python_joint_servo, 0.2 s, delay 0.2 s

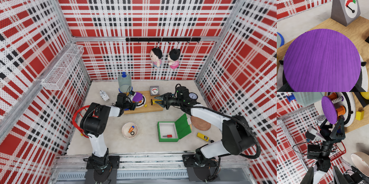R joints 21 84 51 6 -42 93, 339 -50 204, 37 87 -34, -46 -15 -87, 31. L joints -18 104 47 25 18 11, 430 112 74, 67 -54 -50, -63 -78 0, 76. Camera -140 91 837, 66 -2 -75, -2 -100 1
right.servo_j([0.375, 1.460, 0.890, 0.107, -0.731, 1.615])
right.gripper.move(0.031)
left.servo_j([-0.308, 1.814, 0.825, 0.441, 0.315, 0.199])
left.gripper.move(0.076)

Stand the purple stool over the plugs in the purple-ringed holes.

right.gripper.move(0.032)
left.servo_j([-0.310, 1.822, 0.825, 0.434, 0.310, 0.205])
left.gripper.move(0.094)
